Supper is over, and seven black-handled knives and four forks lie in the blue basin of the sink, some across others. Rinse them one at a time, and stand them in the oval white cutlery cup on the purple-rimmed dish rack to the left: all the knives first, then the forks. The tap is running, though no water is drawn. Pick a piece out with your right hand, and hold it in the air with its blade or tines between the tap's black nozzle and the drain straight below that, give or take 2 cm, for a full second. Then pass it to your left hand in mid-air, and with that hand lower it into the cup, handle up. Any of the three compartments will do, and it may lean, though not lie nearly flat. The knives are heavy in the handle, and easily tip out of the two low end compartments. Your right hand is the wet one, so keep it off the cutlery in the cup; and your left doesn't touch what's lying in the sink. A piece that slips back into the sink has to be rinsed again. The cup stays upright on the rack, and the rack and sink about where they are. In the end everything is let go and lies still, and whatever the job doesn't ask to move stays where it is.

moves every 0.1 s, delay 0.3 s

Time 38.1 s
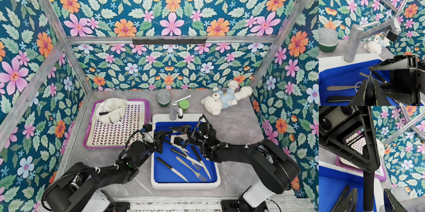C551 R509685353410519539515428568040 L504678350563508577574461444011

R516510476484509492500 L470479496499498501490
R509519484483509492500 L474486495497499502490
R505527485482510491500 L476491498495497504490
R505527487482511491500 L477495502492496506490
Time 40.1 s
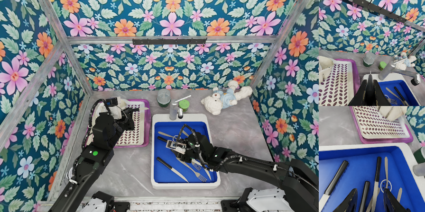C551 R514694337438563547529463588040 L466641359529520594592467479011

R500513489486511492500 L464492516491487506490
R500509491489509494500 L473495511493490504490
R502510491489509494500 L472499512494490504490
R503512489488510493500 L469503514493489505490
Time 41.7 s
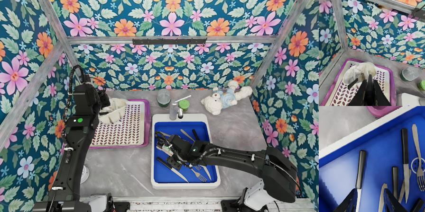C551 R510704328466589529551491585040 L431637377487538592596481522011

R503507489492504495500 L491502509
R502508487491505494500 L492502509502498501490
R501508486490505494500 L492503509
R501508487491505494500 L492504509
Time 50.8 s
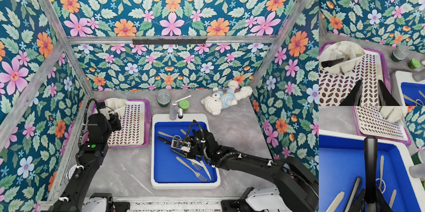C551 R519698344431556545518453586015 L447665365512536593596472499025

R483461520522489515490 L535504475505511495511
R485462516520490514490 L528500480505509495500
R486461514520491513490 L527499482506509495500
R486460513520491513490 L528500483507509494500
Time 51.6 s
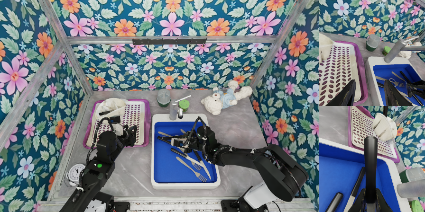C551 R514696351419539544513439578015 L467669351537527589590465474045

R491462509515495510490 L532504486508508494500
R493465509513496509490 L522501491507505495500
R495466508511497508490 L523498494508505494500
R495465507510498508490 L527498496508505493500
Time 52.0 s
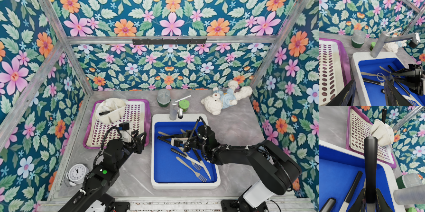C551 R512695352415532542512434574015 L480672344551520584583463458045

R495465507510498508490 L531501494508507493500
R495466507510499508490 L530499501507505494500
R495468507509499507490 L525492510508502493500
R496473506507499506490 L522485513509500493500
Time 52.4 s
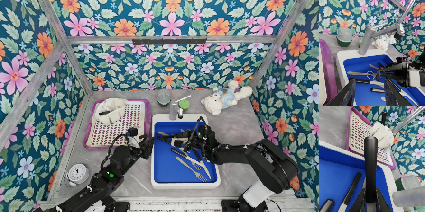C551 R512694353414531541512433574015 L491677341560516578577462449045

R498480503505500504490 L515481512508499493500
R500489501503500502490 L511476514508498493500
R500497500 L508475517507498493500
R500503500 L507482517505498495500
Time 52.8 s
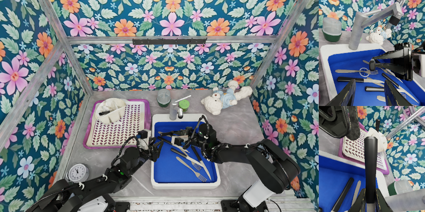C551 R511688354412523542514429569015 L498682342564517575575462445045

R500504500 L506486515504498497500
R500504500 L505488513503498497500
R500504500 L504488512503498497500
R500504500 L503490512502498498500
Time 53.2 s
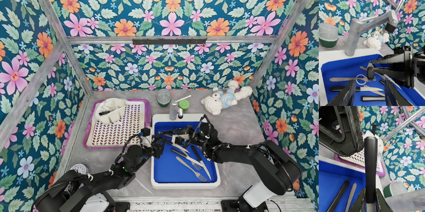C551 R511686355412521543516428567015 L501680345564511576573462444045

R500504500 L503491513502498498500
R500504500 L502491512502498498500
R500504500 L500492510502498498500
R500504500 L498491508502498498500
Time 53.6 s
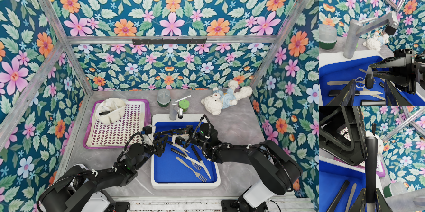C551 R511686355412521543516428567015 L503679347564510576573462443045

R500503500 L498490507502498498500
R500503500 L498491507502498498500
R500502500 L499492507502498498500
L499493506
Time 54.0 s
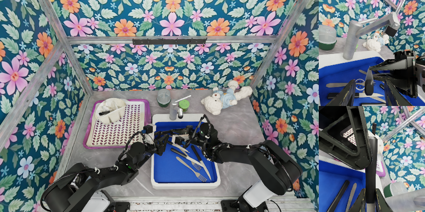C551 R511686354412521543515428568015 L504679348564510576573462444045

L499496504
L499498502
hold
hold
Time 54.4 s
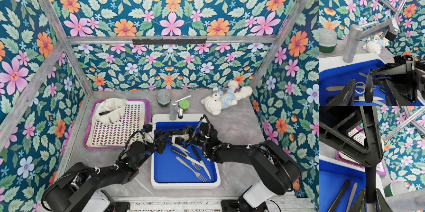C551 R511686354412522542515428568015 L504677349563508577573461444045

hold
L500500500500500500460
L500501500500500500460
L500501500500500500475
L500500499500500500490
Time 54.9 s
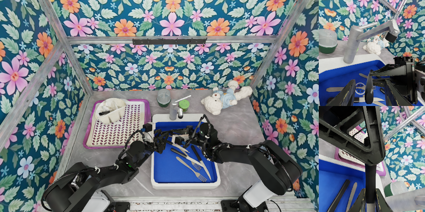C551 R511686355412522543515428568015 L504677350563507577573461444035

L500500499500500500490
L500500499500501500490
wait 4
R500501500500500500522
R501501500500500500522
R501501500500500500519
hold
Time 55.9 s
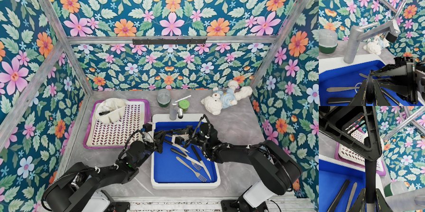C551 R511686355412522543515428568018 L504677350563507577573461444010

hold
hold
R506498496
R511497494
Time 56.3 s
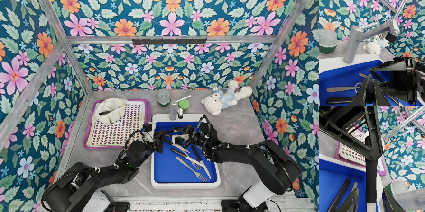C551 R511687355412522543515428568037 L504677350563507577573461444010

R524496487496503500500 L495497499
R535494482493505500500 L490494497
R535496481488509500500 L479486497499498501490
R530503485483512500500 L471482495498497502490
R520512489482511499500 L476490496496498504490
R517519492481512498500 L476495499493496506490
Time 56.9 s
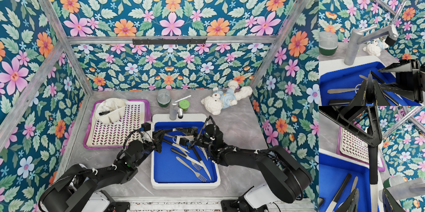C551 R518684352414522546518429568037 L502674350563505578573461443010

R517520493480512498500 L477499504490495508490
R518518493480513498500 L471490508491492508490
R514514493485510499500 L479489506494494506490
R513514493485510499500 L479490506493493507490
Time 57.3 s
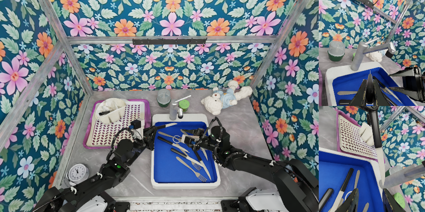C551 R524683350419528552526438574037 L492665349559504581575461447010

R512515493484511499500 L478494508491492508490
R513514492483512499500 L470486511491489509490
R511510493487510499500 L477487507494492507490
R511509494487510499495 L477487507494491507490
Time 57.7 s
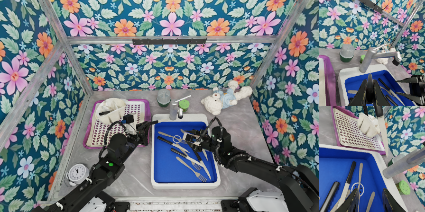C551 R527686350425535556533447578037 L484659352552508585580461455010

R511508495486511499495 L474490509492490508490
R511506495485512500500 L467484512492487509490
R508501497489510501500 L475486510494490508490
R508500498489510501500 L475490510493489508490
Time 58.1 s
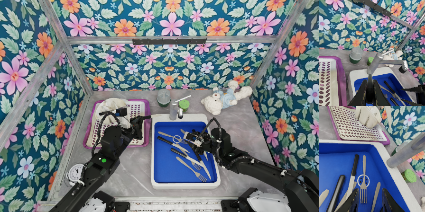C551 R531690348432545558541458581032 L476651355543515589586462465010

R508501498488511500500 L473494512491488509490
R509501498486513500500 L465488515491486509490
R507499498490510500500 L473489510494489507490
R508501498489510500500 L472490510494489507490
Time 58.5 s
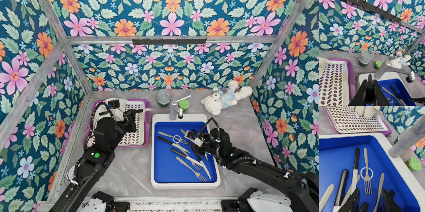C551 R533692348437551558547466581032 L469643358533518592590464474010

R510503497488511500500 L470493512492488508490
R510502498486513500500 L463488517492485509490
R508501498490510500500 L472491512494489507490
R508503499489510499500 L471496512494489507490
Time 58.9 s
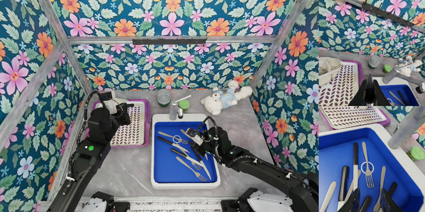C551 R536693348444559558555475579032 L459637362520524595594468489010

R509507499487511498500 L467500514492488507490
R510508500485512498500 L460497520492486508490
R508506500489510498500 L470497514494489507490
R510507499488511498500 L471505514494491507490
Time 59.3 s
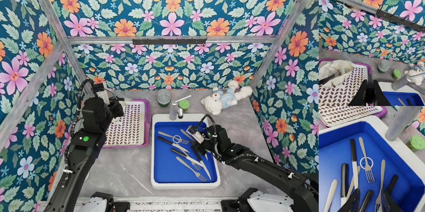C551 R538694348450565557563482576032 L450632367507528596596471501010

R511508500487512497500 L469511517494491507490
R512508502486513497500 L461514523494489507490
R510505501489510498500 L473511518495492506490
R513508502487512497500 L475511518497493505490
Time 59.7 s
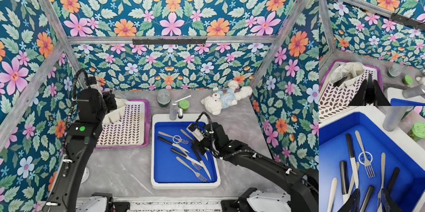C551 R539695349456572554568488572032 L441631372497532595596475512010

R516510504484515496500 L474509519499493505490
R513508504486513496500 L476505517500494505490
R515510505484515495500 L482504516501495505490
R517513505482516494500 L488500512501497504490
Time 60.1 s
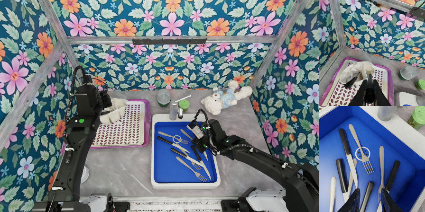C551 R541697350462578549575494566032 L432637377488538592595479521010

R518515509479518492500 L491497509502498504490
R520517510478519491500 L492498507501498503490
R519516508478518491500 L495498506501498503490
R519515504480516491500 L496498505501499503490
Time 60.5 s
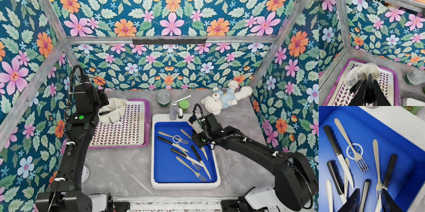C551 R543701356473588540584500555032 L427640381483539591595481526010

R518512500482514492500 L496498505500499503490
R515509495486510493500 L496499504
R514507494488509494500 L496499504
R513506495489508494500 L497497502
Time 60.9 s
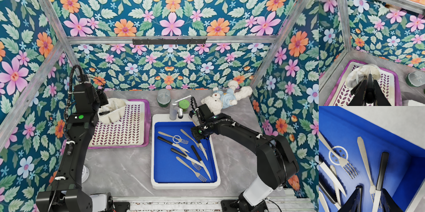C551 R546705362485595527591503541032 L426640381483538591595482526010

R512506497489508494500 L498495501
R512506498490508494500 L499496500
R512505495491506495500
R512504494491506495500
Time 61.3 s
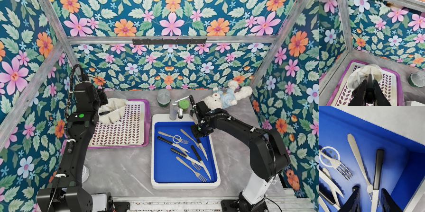C551 R548707363490597520594502535032 L426640382481538591595484527010

R511504495492506496500
R509503495493505496500
R509503493494503497500
R508501492495502497500
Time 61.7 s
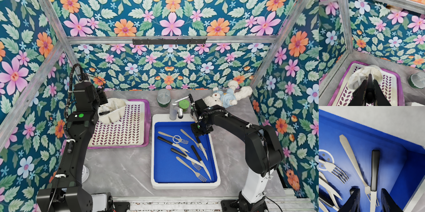C551 R549708364493598516595502531032 L425639382481537591595484527010

R507500493496502497500
R507500494496502497500
R506500494496502497500
R506501495497502498500
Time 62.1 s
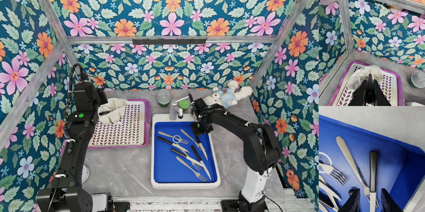C551 R550709365494599515596502529032 L425639382481537591595484527010

R505502495497501498500
R503502497
R501501498
hold
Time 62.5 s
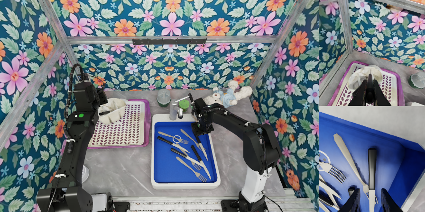C551 R551708364495599513596501528032 L425639382481537591595484527010

hold
R499499502
hold
hold
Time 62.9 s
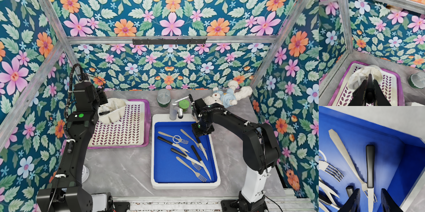C551 R551709363497599510596500527032 L425639382481537591595484527010

hold
R499502501 L500507501
R500504500 L500513502498500499490
R500509499 L499528505496500498490
R501514497 L498542507494501498490
R502515496 L498542508494501498490
R503519494 L499544509494501498490
R502521495 L500541510496501498490
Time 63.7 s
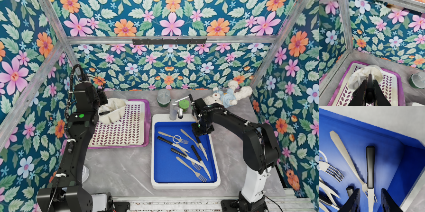C551 R551709364496599511596500527032 L425642383481538590595484527010

R502522495500499500500 L500538509496501498490
R502521496 L499539510496501498490
R501518497 L500534510497501498490
R501516499 L501530509498501498490
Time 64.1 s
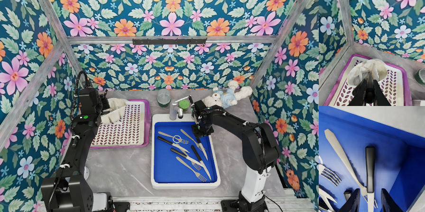C551 R552713363497599511596500527032 L424657385481546587595485529010

R501514498 L501524507
R502513496 L501520506
R502512496 L501518506
R502511495 L502517506
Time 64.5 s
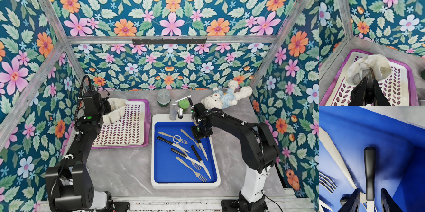C551 R551716363496599512596500527032 L423665387482549585595485529010

R502511495 L502517505
R503511494 L502516504
R503510494 L502515503
R503510494 L503515503
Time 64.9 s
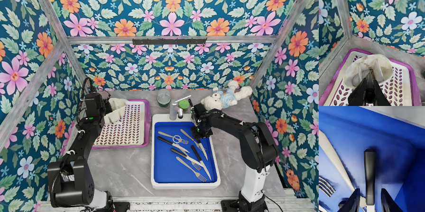C551 R551718363496599513596501527032 L423669389482549586595485529010

R502510494 L503516503
R503510494 L503514501
R503509494 L503513500
R503508494 L503510499
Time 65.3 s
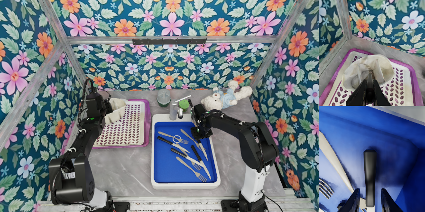C551 R551719363496599513596501527032 L423671391482548586595485528010

R503508494 L503510499
R503508494 L503510499
R502507495 L503511499498501498490
R501504497 L503509499498501498490
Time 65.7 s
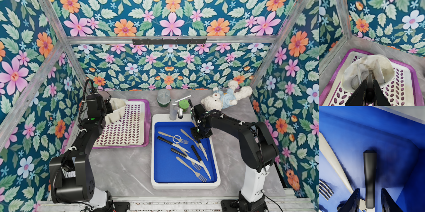C551 R551719363496599513596501527032 L423672391482548586595485528010

L503506499
L502504499
L502504499
L502503499
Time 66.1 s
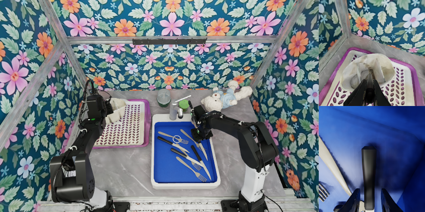C551 R552721362496599511596500527032 L423673391482548586595484528010

L501503499
L501503499
L501503499
L501503499
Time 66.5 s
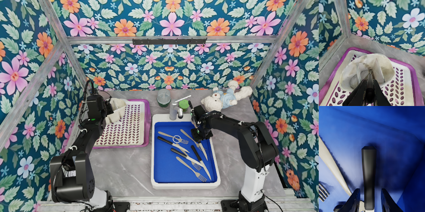C551 R552721362496599511596500527032 L423673391483548586595484528010

L500503499
L500503499
L500503499
L500502499
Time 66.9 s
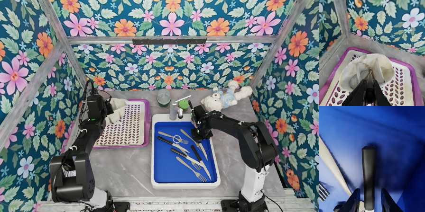C551 R552721362496599512596500528032 L424673391483548586595483528010

L500502499
L500502499
L499502499
L499502499
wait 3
L500497500
L500496501
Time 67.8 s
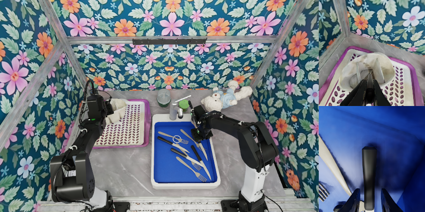C551 R552721362496599512596500528032 L424675391484550585595484528010

L500496501
R500501499499500500468 L499496501501500501515
R500501499499500500468 L499496501501500501515
R501501498499500500486 L499496501501500501513
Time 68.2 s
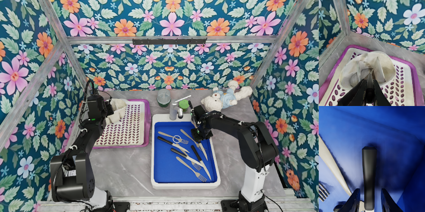C551 R552721362496599512596500528032 L424675391484551585595484528010

R501501498499500500485 L500496501
R501501498499500500485 L500496501
R501501498 L500496501
R500497498 L500496501
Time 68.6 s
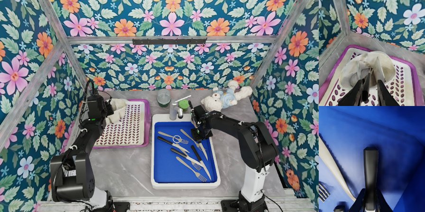C551 R552721362496599512596500528015 L424675391484551585595484528024

R499492498 L500496501
R496479497 L500497501
R493466497 L499496501
R489453493503498505490 L499497501
R485442493507496510490 L500497501
R483440492510495512490 L500497501
